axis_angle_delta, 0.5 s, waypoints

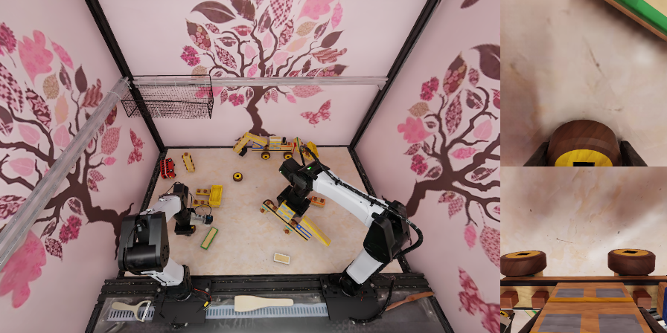R 251 -97 153, -3 19 -98, -67 -73 -12, 63. L 240 326 18, 0 1 -100, -100 -3 0, 51. Camera -123 63 887, 63 -1 -77, -2 -100 0

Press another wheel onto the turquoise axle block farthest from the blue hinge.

right gripper: 5.0
left position: 0.6 -1.0 3.3; rotation: 0.09 -0.96 -0.25 4.4; gripper: 3.8
